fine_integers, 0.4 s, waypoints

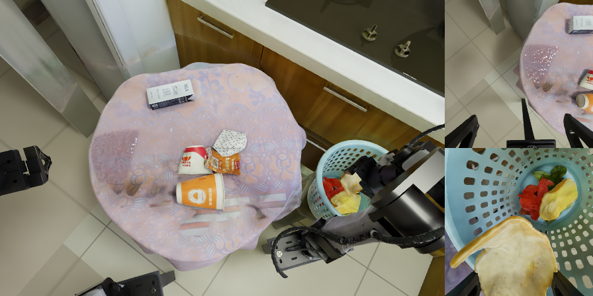R 132 -448 -23, 20 12 -97, -89 -40 -23, 70. L 276 294 300, 45 -1 -89, -1 -100 0, 93. Camera 41 -23 806, 33 -9 -94, -26 -97 0
13187,-44830,-2254,-24633,15781,-1471,7004,27585,29407,29961,30520,-75,7197,9320

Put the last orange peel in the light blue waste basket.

13902,-46059,-13975,-24913,15618,-2734,6554,27570,29402,29956,30519,-76,7190,9320
